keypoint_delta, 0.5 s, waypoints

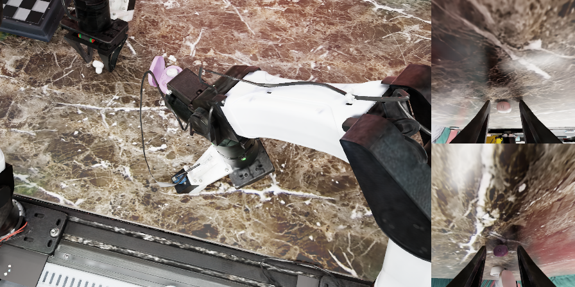R 56 683 273, 22 97 11, -41 -1 91, 46. L -222 684 487, -11 97 -22, 90 0 -43, 46. Camera 700, 0 91 42, 100 0 0

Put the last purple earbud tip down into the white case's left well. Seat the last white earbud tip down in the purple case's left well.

R500502499500500503504501495 L501500501503501500495500504
